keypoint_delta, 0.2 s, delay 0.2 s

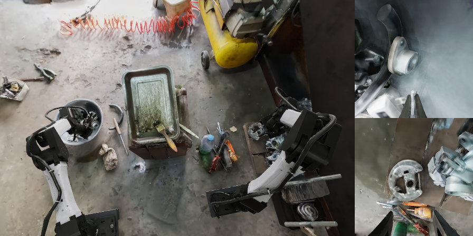R 445 918 251, 18 98 6, 40 -1 -92, 52. L -516 1101 283, 10 99 11, 87 -3 -49, 4. Camera 1156, 0 95 32, 100 0 0

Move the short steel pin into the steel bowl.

R500500500502500495498500504 L496494504514498501491498514
